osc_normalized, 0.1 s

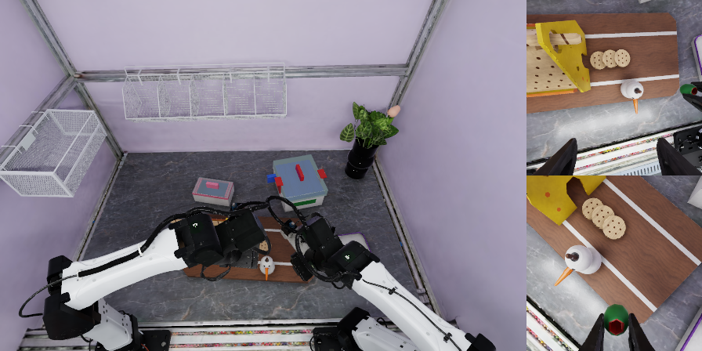R 189 -159 132, 37 35 -86, 64 -77 -3, 22. L 174 -7 214, 36 -19 -91, -17 -98 14, 70. Camera -118 -63 881, 64 -1 -77, -2 -100 -1

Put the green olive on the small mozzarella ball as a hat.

[0.001, 0.054, 0.018, -0.021, 0.023, 0.020, 1.00, -0.018, 0.056, 0.009, 0.015, -0.020, -0.054, -0.56]
